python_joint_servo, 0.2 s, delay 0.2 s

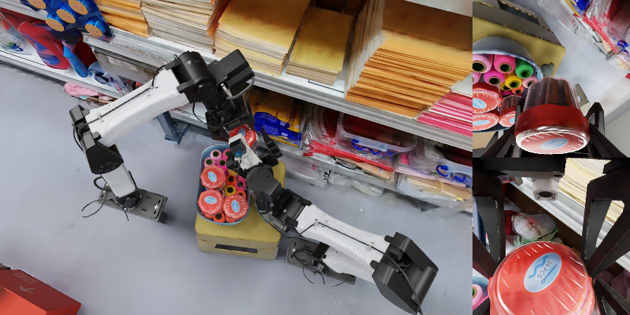R joints 70 69 33 20 39 -15, 221 -8 -38, 85 49 -21, 53 -74 41, 88. L joints -44 99 106 -81 21 -79, 220 15 -9, -6 -43 -90, 54 -77 34, 67. Camera -91 -76 705, 32 11 -94, 29 -96 -1
right.servo_j([1.229, 1.203, 0.582, 0.353, 0.686, -0.263])
right.gripper.move(0.088)
left.servo_j([-0.767, 1.727, 1.851, -1.411, 0.367, -1.376])
left.gripper.move(0.067)

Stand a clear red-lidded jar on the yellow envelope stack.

right.servo_j([1.215, 1.207, 0.583, 0.370, 0.659, -0.277])
left.servo_j([-0.758, 1.729, 1.861, -1.369, 0.387, -1.371])
left.gripper.move(0.026)
